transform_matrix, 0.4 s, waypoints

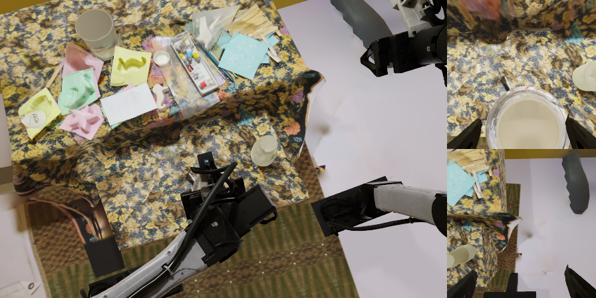R 278 -357 324, 48 0 -88, -2 -100 0, 92. L 167 54 151, 58 -3 -82, -7 -100 -1, 91. Camera 68 59 848, 24 -9 -97, -33 -94 0
right matrix: 0.877 -0.016 0.481 0.278 -0.017 -1.000 -0.004 -0.357 0.481 -0.005 -0.877 0.324; gripper: 0.092
left matrix: 0.813 -0.074 0.578 0.167 -0.068 -0.997 -0.032 0.054 0.579 -0.013 -0.815 0.151; gripper: 0.091

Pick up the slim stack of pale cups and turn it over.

right matrix: 0.876 -0.017 0.482 0.278 -0.017 -1.000 -0.003 -0.357 0.481 -0.005 -0.876 0.324
left matrix: 0.813 -0.076 0.577 0.164 -0.070 -0.997 -0.032 0.055 0.578 -0.015 -0.816 0.155; gripper: 0.092
